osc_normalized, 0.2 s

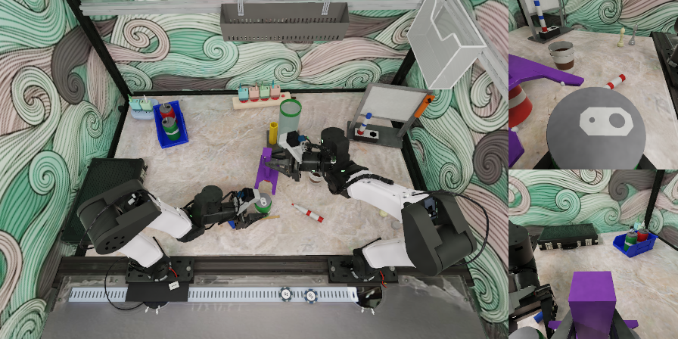R 266 -30 213, 18 97 -18, 98 -18 -1, 28. L 172 -3 86, 26 -91 -31, -96 -27 0, 52. Camera -157 2 876, 51 2 -86, 0 -100 -2

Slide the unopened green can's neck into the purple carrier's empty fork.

[0.000, 0.000, 0.000, 0.000, 0.000, 0.000, 1.00, 0.003, 0.003, -0.003, 0.000, 0.000, 0.000, 0.76]
